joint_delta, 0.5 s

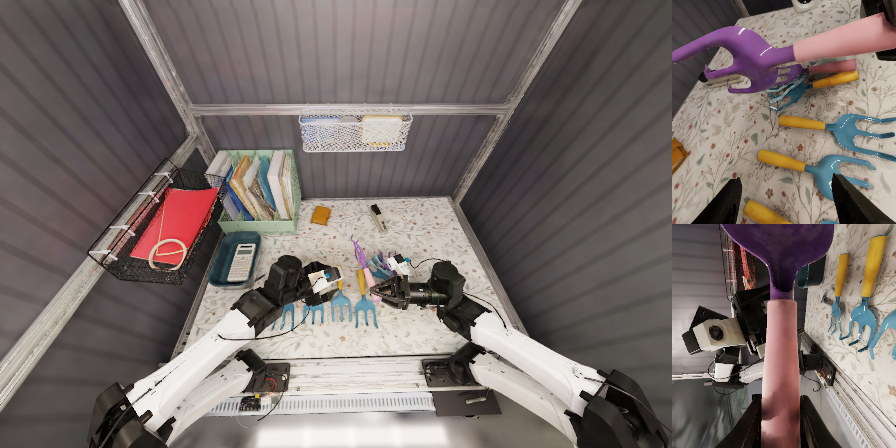R joints 27 55 23 18 -53 76, 178 -53 204, 12 98 -15, 1 -15 -99, 24. L joints -36 56 38 -15 17 37, 230 75 185, 47 -71 -52, -88 -33 -34, 67. Camera -50 59 796, 63 -1 -78, -2 -100 -1

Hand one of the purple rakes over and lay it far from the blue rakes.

R564567509745440662479 L509397384755667997501
